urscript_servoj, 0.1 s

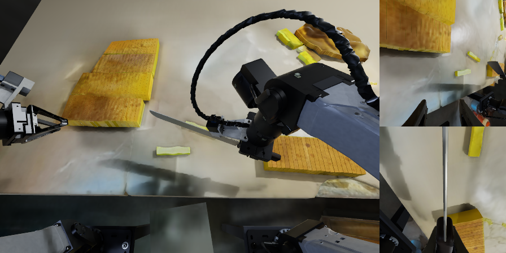R joints 24 83 64 -69 1 -47, 225 -152 115, 3 0 -100, 94 -33 3, 16. L joints 38 87 71 -78 42 32, 260 311 177, 38 -56 -74, 1 -79 61, 42. Camera 64 -7 557, 45 1 -89, 0 -100 -1
servoj([0.4240, 1.4466, 1.1096, -1.2063, 0.0197, -0.8150]) # right
rq_move(211) # right
servoj([0.6717, 1.5114, 1.2384, -1.3691, 0.7384, 0.5535]) # left
rq_move(141) # left

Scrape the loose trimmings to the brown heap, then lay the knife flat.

servoj([0.5818, 1.4710, 1.0953, -1.1714, 0.0053, -0.6237]) # right
rq_move(255) # right
rq_move(140) # left
